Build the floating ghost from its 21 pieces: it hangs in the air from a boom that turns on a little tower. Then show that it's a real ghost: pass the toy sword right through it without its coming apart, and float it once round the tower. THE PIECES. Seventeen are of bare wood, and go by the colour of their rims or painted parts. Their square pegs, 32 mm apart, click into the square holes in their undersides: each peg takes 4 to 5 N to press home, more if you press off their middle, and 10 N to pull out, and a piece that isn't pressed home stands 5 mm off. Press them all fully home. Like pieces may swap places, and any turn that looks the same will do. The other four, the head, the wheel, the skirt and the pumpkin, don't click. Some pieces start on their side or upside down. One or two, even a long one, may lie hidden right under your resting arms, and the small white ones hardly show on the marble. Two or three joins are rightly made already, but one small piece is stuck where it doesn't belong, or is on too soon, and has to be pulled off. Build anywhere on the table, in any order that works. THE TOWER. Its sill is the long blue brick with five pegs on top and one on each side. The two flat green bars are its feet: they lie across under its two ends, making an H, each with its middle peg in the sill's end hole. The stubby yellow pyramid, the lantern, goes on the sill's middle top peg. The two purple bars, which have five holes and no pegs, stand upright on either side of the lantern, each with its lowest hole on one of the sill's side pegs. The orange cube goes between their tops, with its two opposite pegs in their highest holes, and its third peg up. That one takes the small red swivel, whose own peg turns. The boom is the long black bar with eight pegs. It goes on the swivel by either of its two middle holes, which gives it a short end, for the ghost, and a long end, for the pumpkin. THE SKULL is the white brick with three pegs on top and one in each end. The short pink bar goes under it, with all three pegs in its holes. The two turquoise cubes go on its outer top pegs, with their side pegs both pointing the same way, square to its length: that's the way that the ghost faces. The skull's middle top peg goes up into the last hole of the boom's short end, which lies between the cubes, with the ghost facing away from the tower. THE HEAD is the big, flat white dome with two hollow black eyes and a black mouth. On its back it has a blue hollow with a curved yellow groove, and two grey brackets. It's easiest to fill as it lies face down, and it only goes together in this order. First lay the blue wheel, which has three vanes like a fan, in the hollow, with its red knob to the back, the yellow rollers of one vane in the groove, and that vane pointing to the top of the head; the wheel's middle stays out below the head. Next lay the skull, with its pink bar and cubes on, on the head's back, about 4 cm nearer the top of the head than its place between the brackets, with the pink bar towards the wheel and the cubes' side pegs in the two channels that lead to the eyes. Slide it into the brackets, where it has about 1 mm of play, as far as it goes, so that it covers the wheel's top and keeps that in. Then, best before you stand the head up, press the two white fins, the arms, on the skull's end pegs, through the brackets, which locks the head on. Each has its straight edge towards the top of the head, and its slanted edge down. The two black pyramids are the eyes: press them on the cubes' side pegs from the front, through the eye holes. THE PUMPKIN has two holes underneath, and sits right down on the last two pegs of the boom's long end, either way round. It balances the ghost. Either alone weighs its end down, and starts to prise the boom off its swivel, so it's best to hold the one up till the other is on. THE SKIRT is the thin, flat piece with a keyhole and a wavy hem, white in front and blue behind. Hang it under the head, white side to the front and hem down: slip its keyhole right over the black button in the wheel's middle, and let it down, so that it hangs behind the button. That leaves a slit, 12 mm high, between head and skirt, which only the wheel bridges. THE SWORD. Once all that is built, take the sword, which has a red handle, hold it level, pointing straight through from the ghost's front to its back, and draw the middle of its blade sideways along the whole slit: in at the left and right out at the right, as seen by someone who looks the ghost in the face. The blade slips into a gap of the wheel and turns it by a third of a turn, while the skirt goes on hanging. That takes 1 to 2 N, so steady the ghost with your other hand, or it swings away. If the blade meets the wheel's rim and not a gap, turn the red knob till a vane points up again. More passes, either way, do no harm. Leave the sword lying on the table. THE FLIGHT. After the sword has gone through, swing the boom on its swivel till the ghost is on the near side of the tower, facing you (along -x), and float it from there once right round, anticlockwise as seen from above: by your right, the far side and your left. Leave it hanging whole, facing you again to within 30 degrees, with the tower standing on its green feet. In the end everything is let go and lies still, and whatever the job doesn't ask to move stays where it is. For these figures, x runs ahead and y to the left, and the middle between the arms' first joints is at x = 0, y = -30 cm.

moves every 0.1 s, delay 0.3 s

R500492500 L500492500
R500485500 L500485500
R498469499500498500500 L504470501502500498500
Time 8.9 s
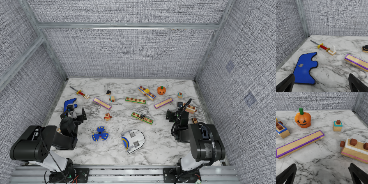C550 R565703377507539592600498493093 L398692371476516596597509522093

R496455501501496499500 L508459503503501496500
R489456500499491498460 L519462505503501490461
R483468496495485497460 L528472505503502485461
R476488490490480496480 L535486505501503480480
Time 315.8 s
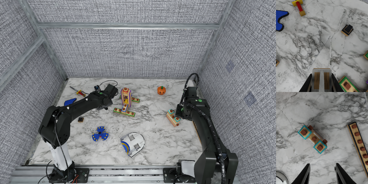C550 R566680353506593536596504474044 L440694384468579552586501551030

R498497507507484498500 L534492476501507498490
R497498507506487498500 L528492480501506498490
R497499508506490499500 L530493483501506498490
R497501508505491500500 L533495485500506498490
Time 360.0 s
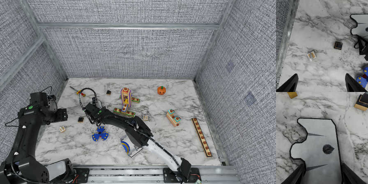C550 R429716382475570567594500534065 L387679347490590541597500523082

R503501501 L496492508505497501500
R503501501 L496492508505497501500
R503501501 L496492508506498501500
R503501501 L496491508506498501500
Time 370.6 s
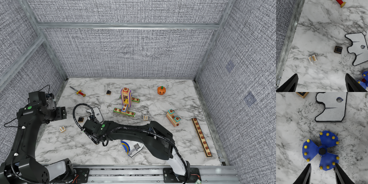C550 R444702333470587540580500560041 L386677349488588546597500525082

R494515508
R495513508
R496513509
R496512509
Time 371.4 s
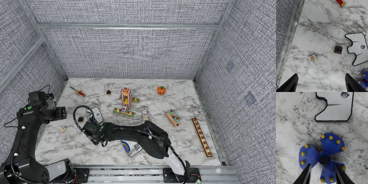C550 R442709335470587539580500560041 L386677349488588546597500525082

R497504505
R497503505
R498503505
R498503505
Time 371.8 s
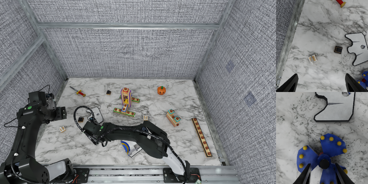C550 R441710335470587539580500561041 L386677349488588546597500525082

R498503505
R498503505
R498503505
R498503505
R498501504
R498499502
R498498501
R498498500
hold
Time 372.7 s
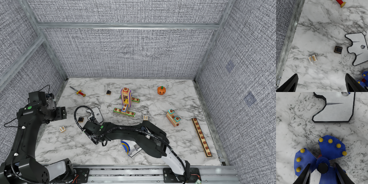C550 R441712337471587539580500560041 L386677349488588546597500525082

hold
R499500500500500500460
R499500500500500500460
R499500500500500500478
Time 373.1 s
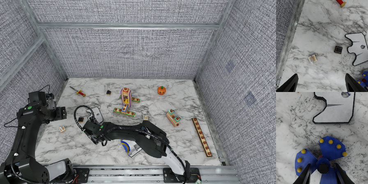C550 R441711337470587540580500560041 L386677349488588546597500525082

R500500500500500500478
R500500500500500500478
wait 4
R500493499 L504500500501503501464
R500487499 L508500501503506501464
R505473498 L515499501506511503482
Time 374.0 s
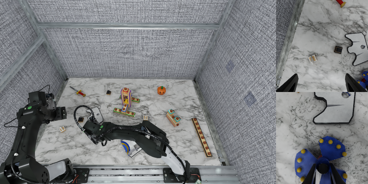C550 R441711337470587540580500560023 L386677349488588546597500525082

R511463497 L521497503509516504500
R514462496 L521495505509516504500
R519451495 L520494507509516504500
R522442496 L519495508509516504500
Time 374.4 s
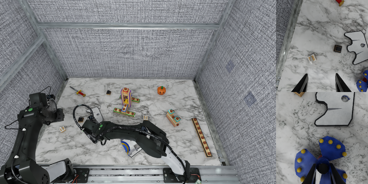C550 R440709337470587540580500560023 L388678348489587548598500521047

R526437496 L521496507509517505500
R522447497 L517495506508514504500
R524451497 L517494507509514504500
R527454497 L517494507509515504500
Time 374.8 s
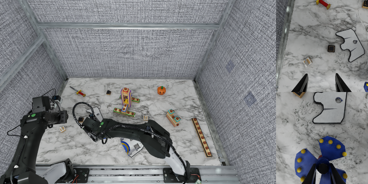C550 R444700336471588539580499560023 L394677349494583555600502507047

R531452496 L521495507510517504500
R527455497 L517494507509514504500
R527452497 L518493507509514504500
R530453497 L518493507510514504500
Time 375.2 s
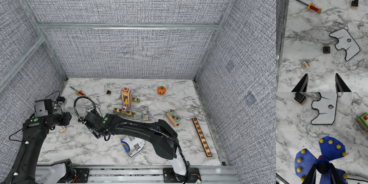C550 R450689336471587539580499560023 L398677349498580560600506495047

R534451497 L521493507511516505500
R529457497 L517493507509513504500
R531456498 L518492507510514504500
R533458497 L519492508511515504500
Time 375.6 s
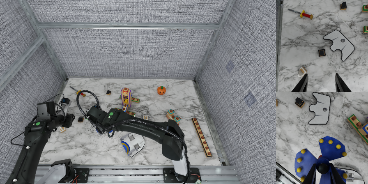C550 R456678336471587539580500560023 L403677349504576565598510483047

R538456498 L522493507512516505500
R532462498 L518492507510513504500
R533461498497501501490 L521491507512515504500
R535462498494503502490 L524490508514517505500
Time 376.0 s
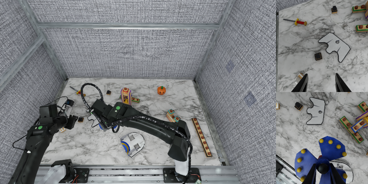C550 R462668337470587539580500560023 L408677349509571569595515472047

R532468498494503501490 L523491507513516505500
R531473497489506503490 L526489507515518506500
R528478494484508505490 L528488508517520506500
R523480497481511509490 L533489507519523507500
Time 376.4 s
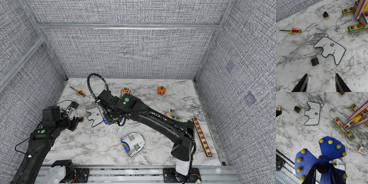C550 R469657339470587538582503558023 L414677349516566573590521461047

R518485501479513511490 L535487508520524507500
R510492503478512512490 L536485508522524507500
R504495504477512513490 L536483508523523507500
R503495505477512515490 L536483508524523507500
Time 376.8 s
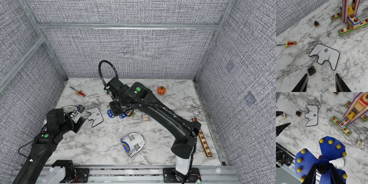C550 R476648342465588532586516549023 L422678349526559576580531448047

R503494505478512516490 L536481508525523507500
R505496503477512515490 L535481507526522506500
R505498502476511515490 L536480507527522506500
R506502500474510514490 L537480506527522506500
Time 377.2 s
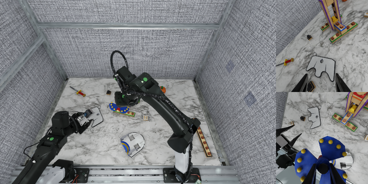C550 R478645348456587521588536532023 L432678350540549577564545438047

R507506497473510513490 L537480506527522506500
R508510493472510511490 L537479505528521505500
R508515490470509509490 L536478504529521504500
R509515488470509509490 L537478503530521503500
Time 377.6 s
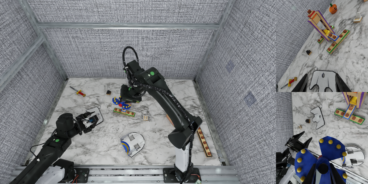C550 R481644353446584512584553510023 L442678351553538576547561436047

R509515486470509509490 L536476502531520503500
R509517485469510508490 L537476501531520502500
R507513485471510509490 L537473500533520501500
R504510490473510512490 L536473500533520501500
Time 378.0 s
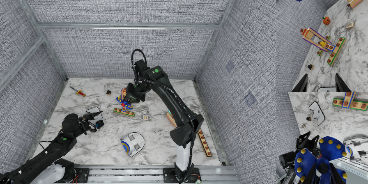C550 R485649355440580498580559487023 L452679352565529570531575441047

R502509494475511514490 L536474498533519500500
R499509499476512517490 L532473497531517499500
R497508502478512518490 L529473497529516498500
R495508504480511519490 L520472497524511497500
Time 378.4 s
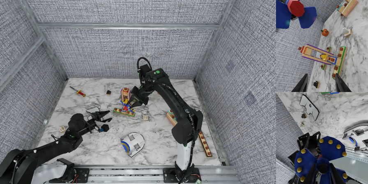C550 R489657355435575485573556461023 L462679353577518562517587453047

R493505504483510518490 L514472498519508497500
R492501501487507516490 L510473499515505497500
R492499500490505514490 L508478500511504497500
R493498499491503512490 L507482500508503497500
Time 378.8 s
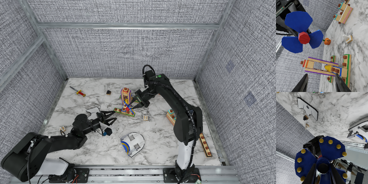C550 R490666358425563480560552440023 L468678352584509554511594468047

R494499498492503510490 L507485501507503498500
R496500497492502509490 L507486501506503498500
R496503495491502508490 L507487501505503498500
R498501494492501506490 L506487501505502498500
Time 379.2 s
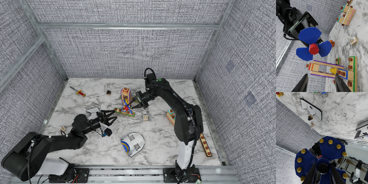C550 R488669361418554481551553432023 L469676352585504552511596474047

R498502494492501506490 L506487502505502498500
R498503494492500506490 L506487502505502498500
R498506494492501506490 L506487502505502498500
R498504494492500505490 L506487502505502498500
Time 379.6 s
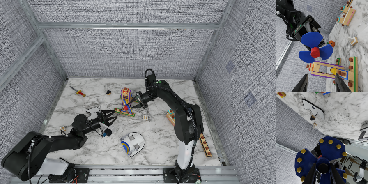C550 R487671362416550482547553429023 L469676352585504552511596474047

R499503493493500504490 L506487502505502498500
R499499492494499504490 L505489501504502498500
R500499491494499504490 L503494500
R500499491494499504490 L501498500
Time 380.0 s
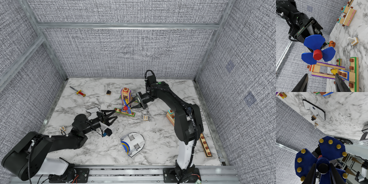C550 R487673363414548482545553428023 L470674352586503552511596475047

R500499491493499503490
R501500490493499503490
R501500490493499503490
R500500490493499503490
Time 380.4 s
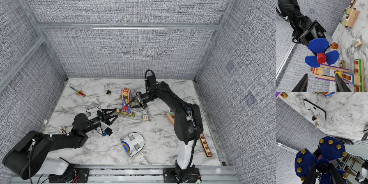C550 R487672364414548483544553428023 L470673352586501551512597478047

R500500490493499503490
R500500490493499503490
R500500490493499503490
R500500490494499503490
R501500491494499503490
R501499492495499502490
R501499493496499502490
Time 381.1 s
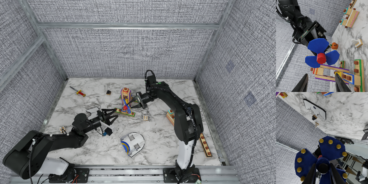C550 R487672363414547482544553427023 L471672352586500550512597478047

R501499493496499502490
R501499493496499502490
R501499493496499502490
R500499493496499502490
R500499493496499502490
R501500493496499501490
R501501493496499501490
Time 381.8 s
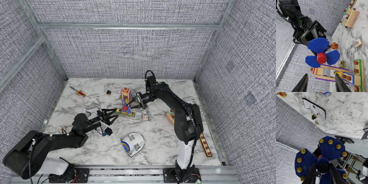C550 R487672363413546482543552427023 L471672352586500550512597478047

R501501494496499501490
R501501494496499501490
R501501494497499501490
R501501494497499501490
R501501494497499500490
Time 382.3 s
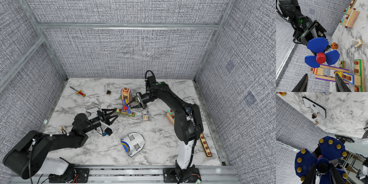C550 R487672363413545481543552426023 L471672352586500550512597478047

R501501494497499500490
R501501494497499500490
R501501494497499501490
R501501495
R501501495
R501501495
R501502495
